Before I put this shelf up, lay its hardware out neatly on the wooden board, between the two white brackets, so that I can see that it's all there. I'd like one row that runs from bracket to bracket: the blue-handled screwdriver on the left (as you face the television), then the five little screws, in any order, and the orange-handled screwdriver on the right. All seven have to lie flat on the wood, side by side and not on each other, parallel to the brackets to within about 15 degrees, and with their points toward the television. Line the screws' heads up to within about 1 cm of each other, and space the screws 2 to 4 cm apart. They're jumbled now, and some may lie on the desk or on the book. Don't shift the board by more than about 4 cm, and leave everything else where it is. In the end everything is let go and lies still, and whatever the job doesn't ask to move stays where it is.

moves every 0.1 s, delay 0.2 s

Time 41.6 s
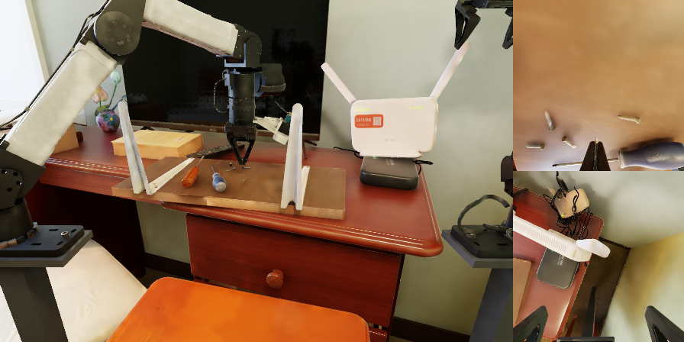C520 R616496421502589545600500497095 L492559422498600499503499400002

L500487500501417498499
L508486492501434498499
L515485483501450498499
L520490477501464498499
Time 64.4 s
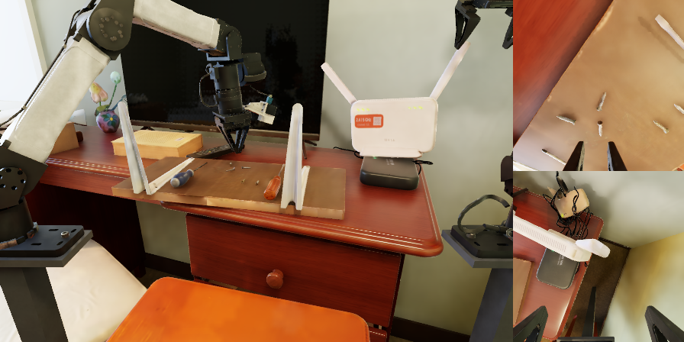C520 R616496421502589545600500497095 L489556435510600502537498407023

L519510500502521493500
L515514497501516495500
L511516495499512496500
L509514494499509497500
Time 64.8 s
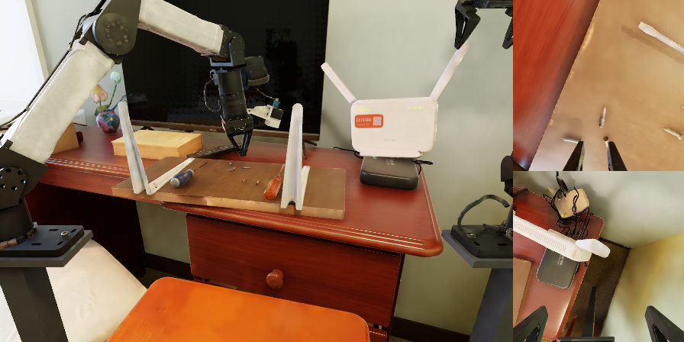C520 R616496421502589545600500497095 L492558436513599503519501402023

L510512495499507496500
L509512495499506496500
L509512494498505497500
L509510494498505497500
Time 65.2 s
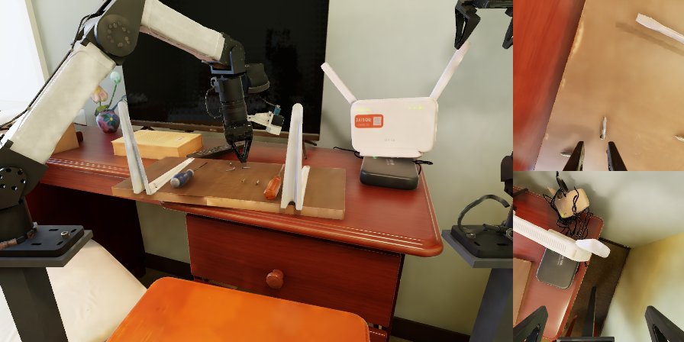C520 R616496421502589545600500497095 L492562436514599503513502401023

L509507494498504497500
L509505494498503497500
L508504493498503497500
L508503493497502497500
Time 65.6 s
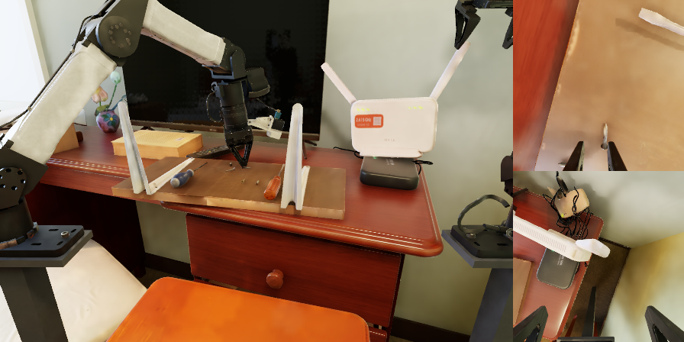C520 R616496421502589545600500497095 L492564437514599504511502401023

L507503492497502497500
L507503492497502497500
L506503493498502498500
L505502495
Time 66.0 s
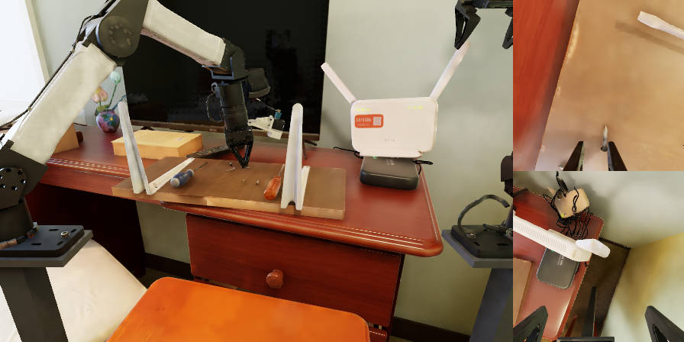C520 R616496421502589545600500497095 L493564437515599503510502401023

L503501498
hold
hold
hold
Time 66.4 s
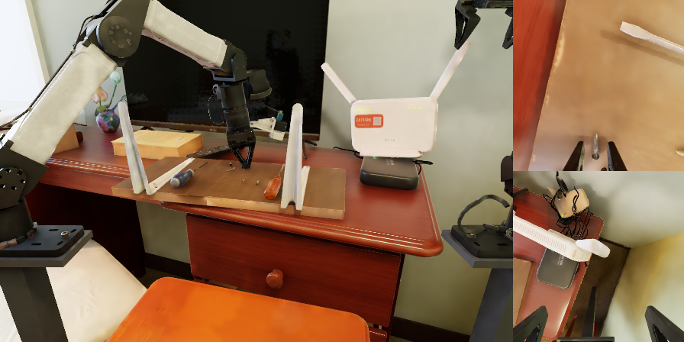C520 R616496421502589545600500497095 L495565435517599501509500400023

hold
L499503501
L500507501
L500508500
L499509500
L499507500500500500478
L498507500499500501478
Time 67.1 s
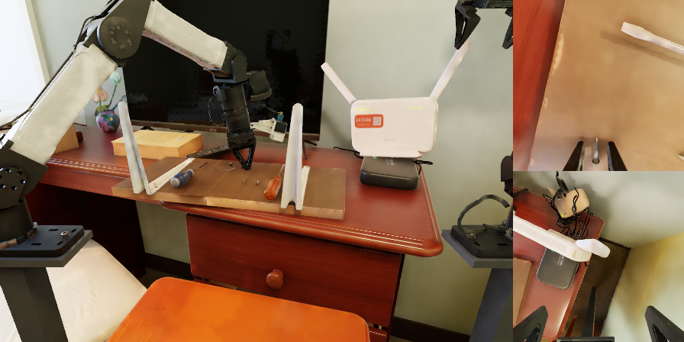C520 R616496421502589545600500497095 L495566435517599501508500400023

L497507499499500501492
L496507499
L497507498
L497507498
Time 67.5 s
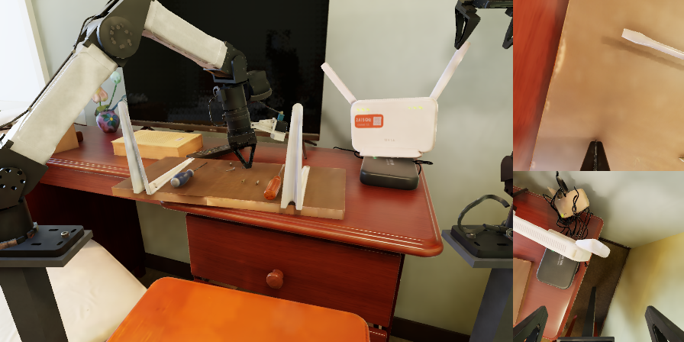C520 R616496421502589545600500497095 L495566435518598502508500400002

L497488498
L497468498
L496462497499494502499
L497460497500487502499
L492468493499480502499
L488470491500475503499
L488469489502472501499
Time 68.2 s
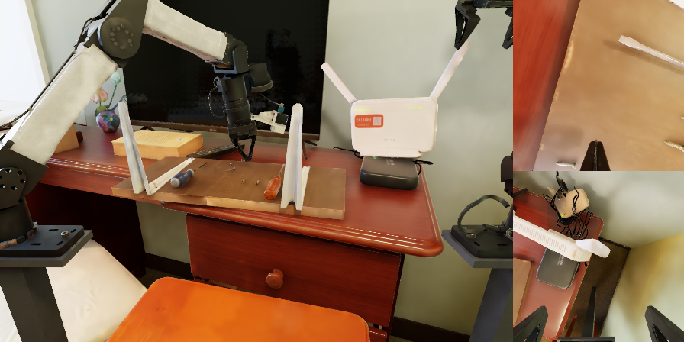C520 R616496421502589545600500497095 L495561435516599500513498401002

L486467487503470501499
L485468487504470500499
L485470489505469499499
L484474488506469499499
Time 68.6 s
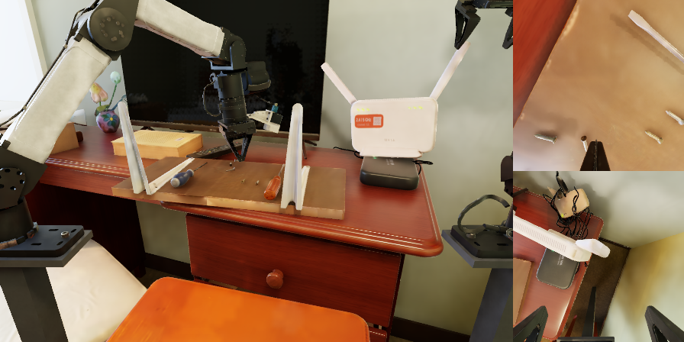C520 R616496421502589545600500497095 L491559430511599500536496407002

L485476489507468498499
L486478490507468498499
L487480491508468497499
L489485493508468497499
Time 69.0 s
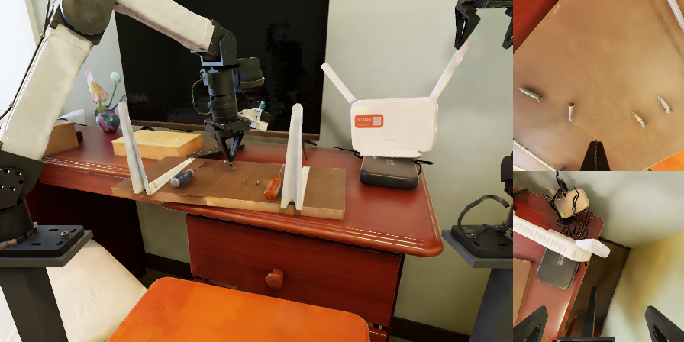C520 R616496421502589545600500497095 L485557423508600502559497420002

L490489495508469497499
L493493498509469496499
L495495501509468496499
L498496505510468496499
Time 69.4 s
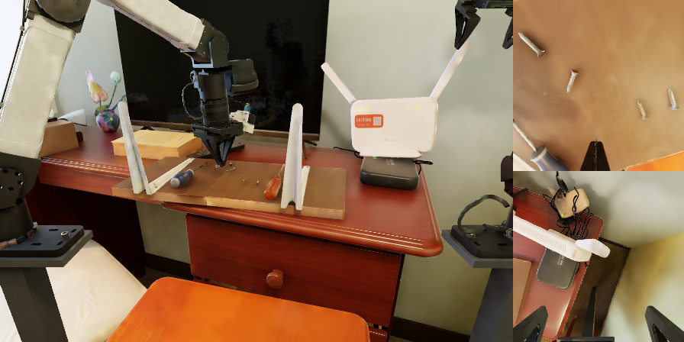C520 R616496421502589545600500497095 L480559417505600505579499438002

L501495508510469495499
L502491510510476495499
L502490510509483496499
L503489510508489496499
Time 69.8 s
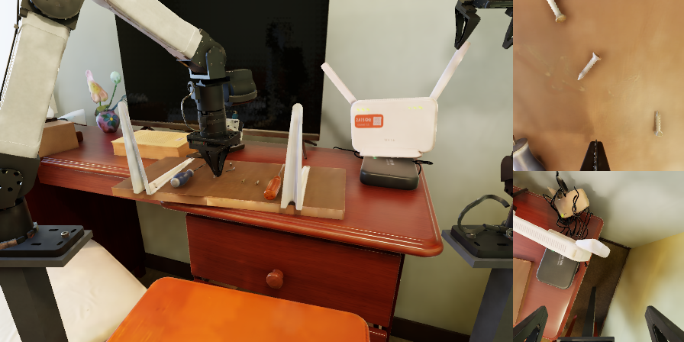C520 R616496421502589545600500497095 L478564415503600508592501461002

L502490509507492497499
L501493508507493498499
L500494507506494498499
L500496507506495499499
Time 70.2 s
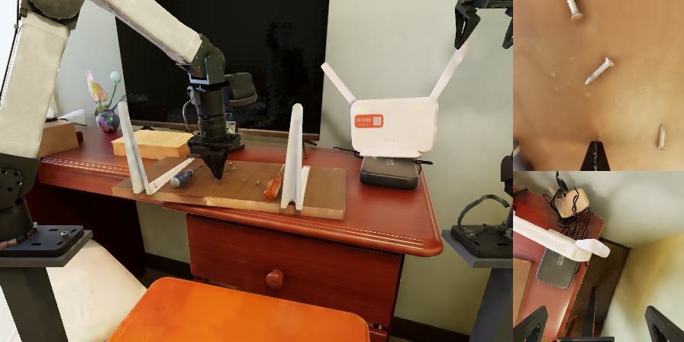C520 R616496421502589545600500497095 L479565416504599511595500470002

L500494507506496499499
L500494507506496499499
L499494506505496499499
L499494506505497500499
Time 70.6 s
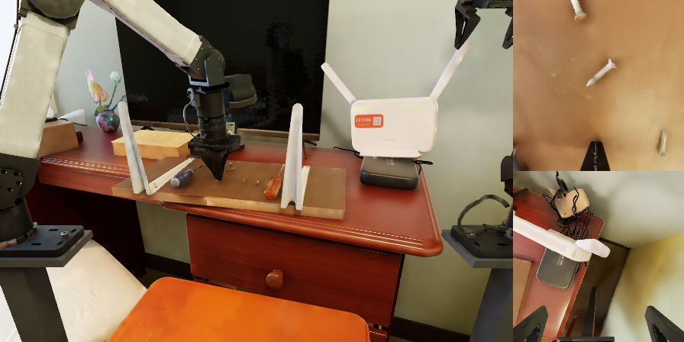C520 R616496421502589545600500497095 L479566416504599512596499472002

L499494506505497500499
L499494506505497500499
L499494506504498500499
L499494505503498499499
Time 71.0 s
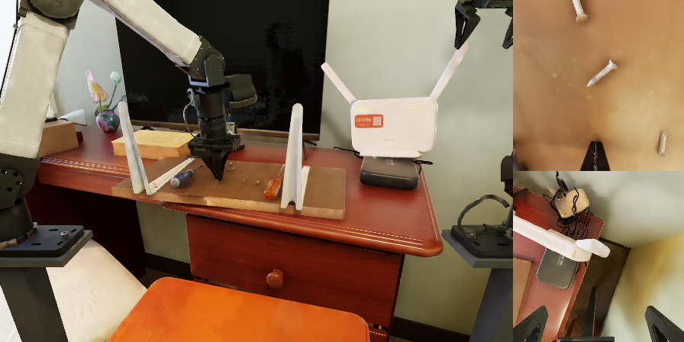C520 R616496421502589545600500497095 L479566416504599513596499474002

L499494503
L499494501
L500495501
L500495500
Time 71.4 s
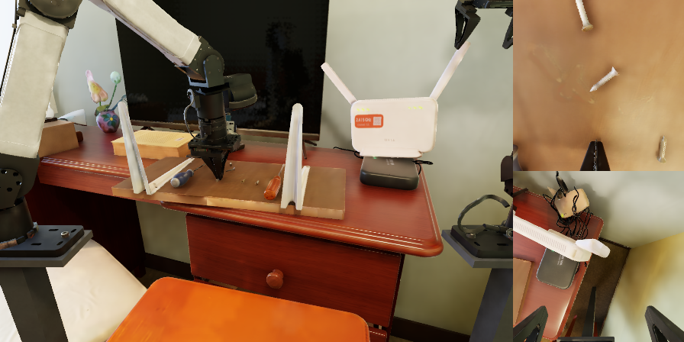C520 R616496421502589545600500497095 L479566417504599516597500475002

L501496499
L501497499
hold
hold
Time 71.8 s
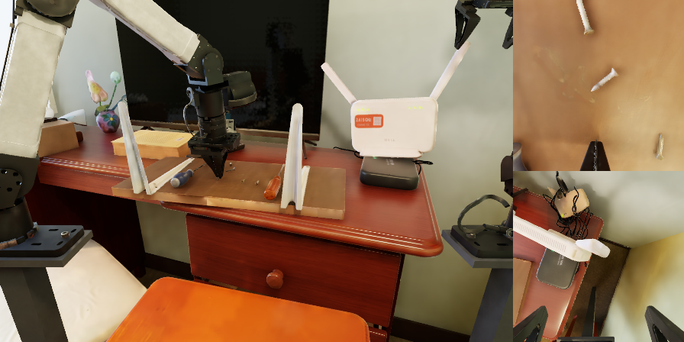C520 R616496421502589545600500497095 L479565417505598517597499475002

hold
L500499499500500501514
L500499499500500500514
L501499500500500500511
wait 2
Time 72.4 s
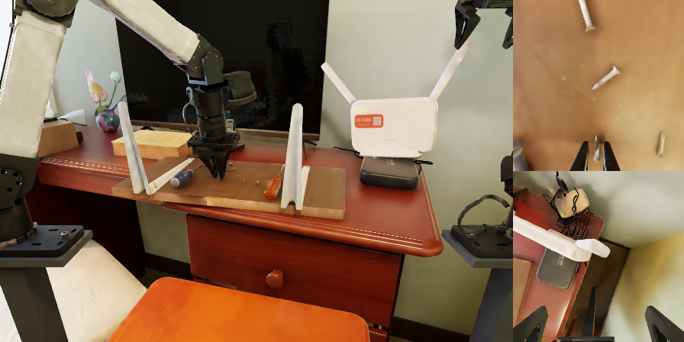C520 R616496421502589545600500497095 L479565417504599516597500475015

hold
L501483501
L501467502
L502460508499498499500
L501462512498495500500
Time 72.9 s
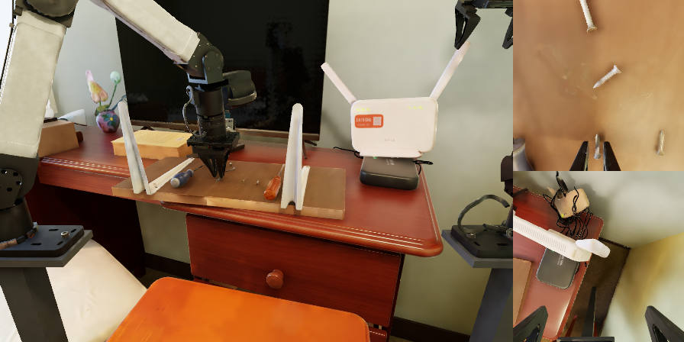C520 R616496421502589545600500497095 L479563417504599516597500475015

L500477521496492502507
L497493530493490503507
L496507531492491505500
L496521531490491506500
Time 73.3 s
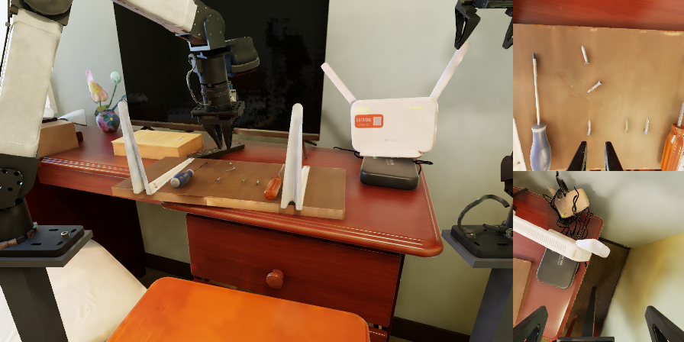C520 R616496421502589545600500497095 L483547424508598520598496480019

L498524529490492505500
L501523530491492503500
L499529522492492503500
L498533513492492503500
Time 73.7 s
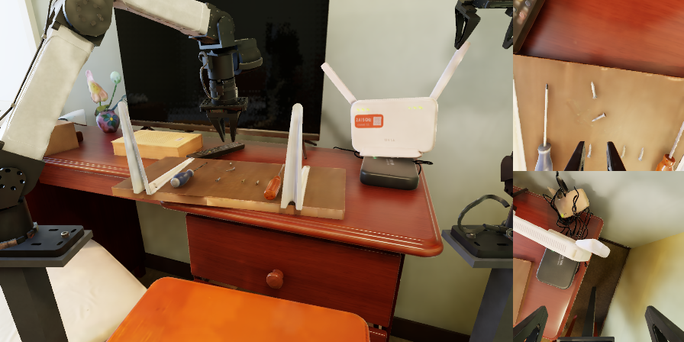C520 R616496421502589545600500497095 L484548437504599516599497490021

L497536505492493503500
L499534504493494503500
L499526503495495502500
L499523502496496501500
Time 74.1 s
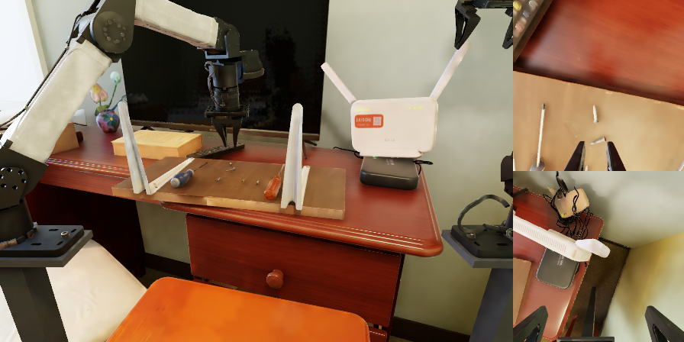C520 R616496421502589545600500497095 L484554442502599513600499497021

L499522501497498501500
L499524501497498501500
L499527501497499501500
L498530500496499501500
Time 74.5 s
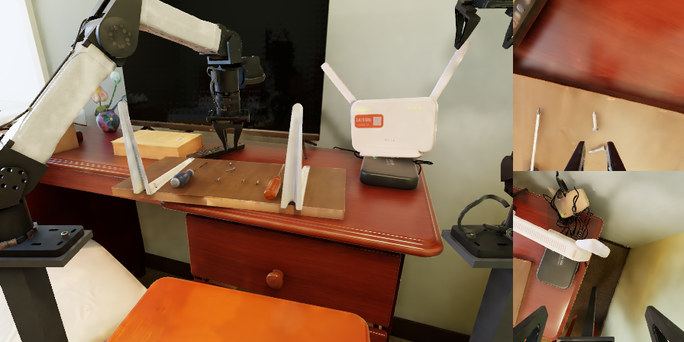C520 R616496421502589545600500497095 L484557443501599512600499500021

L497532499496499502500
L497530499496499502500
L497527499496499502500
L497524499496499501500
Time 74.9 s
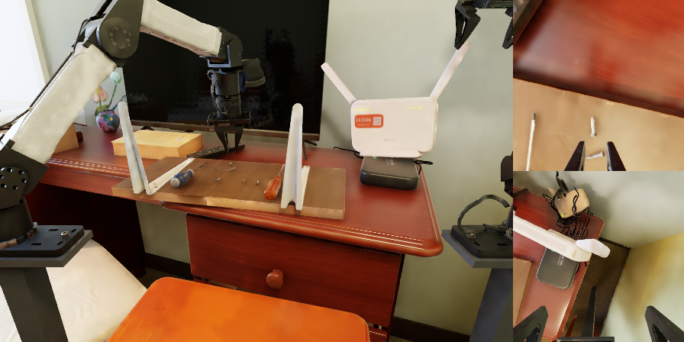C520 R616496421502589545600500497095 L484559444501599512600498500021

L496523498496499502500
L496523498496499502500
L496522498496499502500
L496520498496499502500
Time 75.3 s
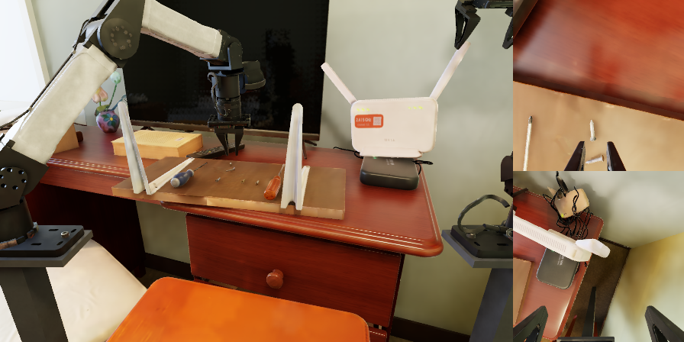C520 R616496421502589545600500497095 L484560444502599512600498501021

L498512498
L500504499
L501498500
L501498500
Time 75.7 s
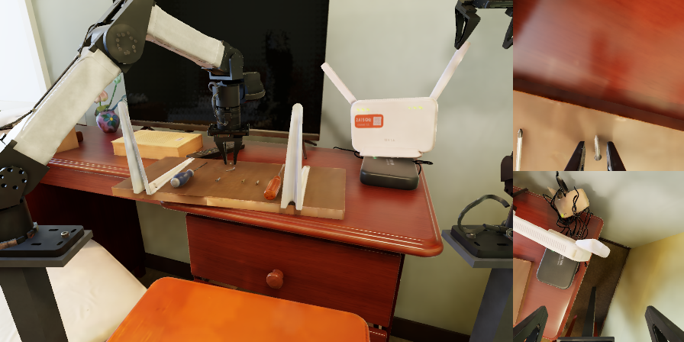C520 R616496421502589545600500497095 L483566443499600508600501502021

L501498500
L500498500
L500498500
L500498500
L500498500
L500498500
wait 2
L500502500
L500505500
L500507500
L500508500
L500507500500500500479
L500507500500500500479
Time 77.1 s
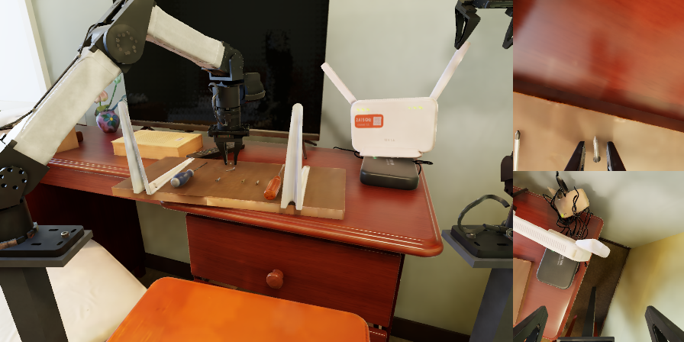C520 R616496421502589545600500497095 L483566443500600508600500502021

L499507499500500500493
L498507499
L498507499
L498507499
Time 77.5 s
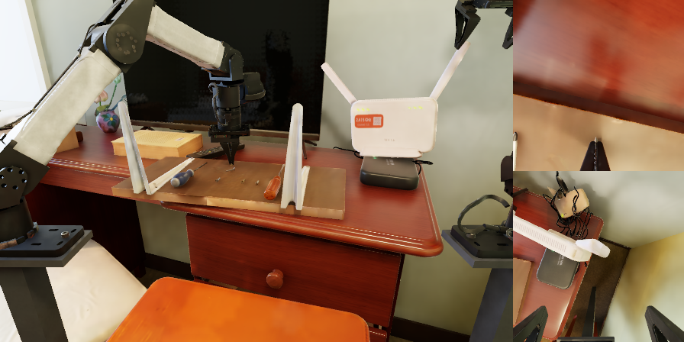C520 R616496421502589545600500497095 L484566444501600509600499502002

L498488499
L498469499
L497461494499503501499
L496456491500505501499
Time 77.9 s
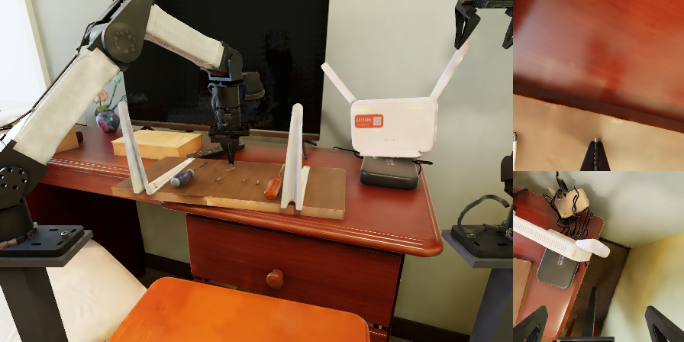C520 R616496421502589545600500497095 L484565443501600509600499502002

L488465476499508501499
L484465466500511500499
L484466465501511499499
L490472466503512497499
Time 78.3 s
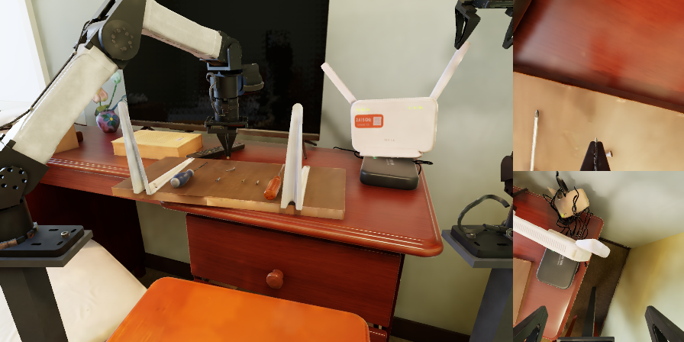C520 R616496421502589545600500497095 L481560440498600506600502500002

L493482466504513495499
L491490464503512496499
L496498474504512495499
L503502486505511494499
